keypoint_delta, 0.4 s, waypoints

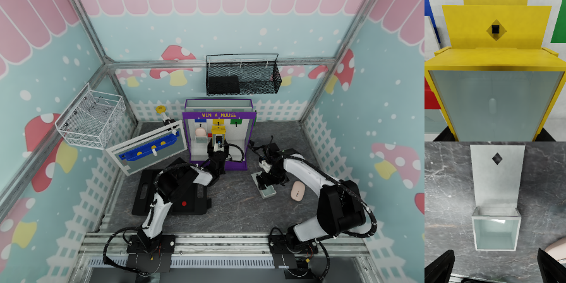R 273 803 367, -1 100 -1, 95 1 30, 92. L 28 744 593, 1 4 100, 100 2 -1, 66. Camera 881, 0 78 62, 100 1 0

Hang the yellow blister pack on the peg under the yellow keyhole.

R500500500496500498504500501 L499499508484500501517500501
